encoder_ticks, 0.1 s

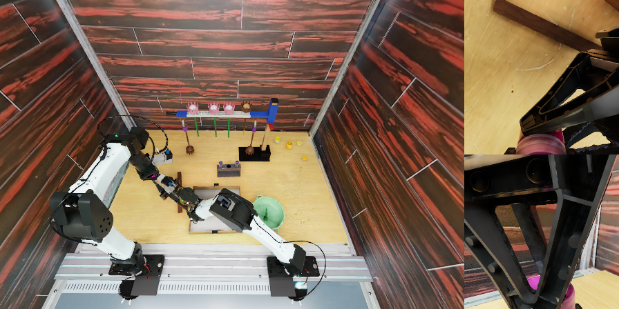R joints 62 149 91 74 5 -7, 317 274 147, 52 81 26, 82 -56 9, 31. L joints -2 94 86 -75 6 54, 318 278 172, 12 -10 -99, -83 -56 -4, 31. Camera -112 -47 859, 63 -2 -78, 0 -100 2
2756,3738,3086,2884,2107,1966,31,2028,3116,3029,1193,2114,2660,31

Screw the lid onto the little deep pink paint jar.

2757,3741,3083,2881,2108,1966,0,2029,3121,3059,1166,2111,2652,0
